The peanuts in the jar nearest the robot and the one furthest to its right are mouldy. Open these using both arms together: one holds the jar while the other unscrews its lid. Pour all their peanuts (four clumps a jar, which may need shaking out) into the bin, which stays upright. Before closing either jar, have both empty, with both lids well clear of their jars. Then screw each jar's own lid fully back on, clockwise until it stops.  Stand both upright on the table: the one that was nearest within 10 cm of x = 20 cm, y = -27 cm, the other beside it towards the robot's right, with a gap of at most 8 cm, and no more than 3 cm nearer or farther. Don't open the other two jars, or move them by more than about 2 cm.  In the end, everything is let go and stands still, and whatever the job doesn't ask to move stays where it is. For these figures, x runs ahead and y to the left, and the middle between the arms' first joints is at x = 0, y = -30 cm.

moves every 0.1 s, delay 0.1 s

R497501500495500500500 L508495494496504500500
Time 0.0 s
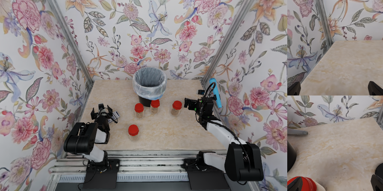C551 R587678386498540592599513496095 L421687378463506593592519535095

R493501500489500500500 L515491489493507500500
R487501501479500500500 L530482478486515500500
R482501501472500499500 L542487470478521501500
R479508497463502499500 L552499463467526502500
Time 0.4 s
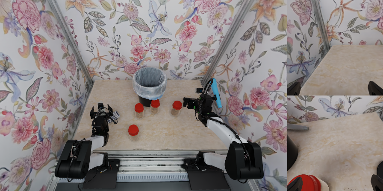C551 R584676387496549587599513497095 L425677374470504595594518529095

R479518490456503499500 L559512459458529503500
R480524484451504498500 L565528452452533505500
R482525478449504497500 L568536442449535506500
R483523474449504497500 L567538435450536506500
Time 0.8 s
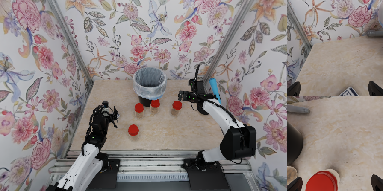C551 R574675392495579561599511494095 L445669363501529596597523492095

R483521470449504497500 L561538434453533505500
R486518468453504497500 L553538436456530505500
R487515466456503497500 L550533438459528505500
R491512465463502498500 L543522445466524504500
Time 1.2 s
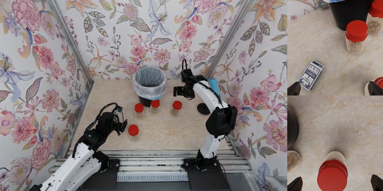C551 R568678393498595530599506489095 L464676348528561574586518453095

R493508468469502498500 L538513451471521502500
R497506470477502498500 L527507462478515501500
R499503474484502498500 L521503470483512500500
R501503478488501499500 L511501480489507499500
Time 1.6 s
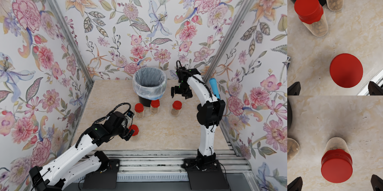C551 R565680390499600508599502488095 L476681335538580547572505431095

R501502484492501499500 L505498487493503499500
R500501488494501499500 L502495493497501498500
R500502490495501499500 L502494495
R500501492495501499500 L502494496
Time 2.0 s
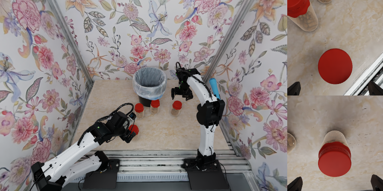C551 R565680386500600503599501487095 L478682332540583540570501428095

R500501495497500500500 L502494497
R500502498 L501494497
R500502498 L501496498
R500502499 L500498499
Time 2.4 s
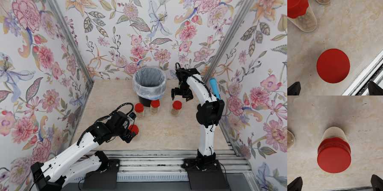C551 R565680385500600500599500487095 L478681331541583539570499428095

hold
R501502500
hold
hold
hold
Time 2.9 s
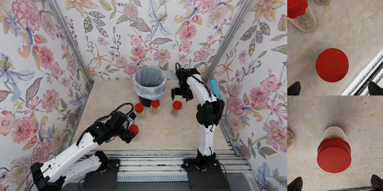C551 R565680385500600500599500487095 L478681331541583538569499428095

hold
hold
hold
R498509500 L502509504
R496518499 L504519507
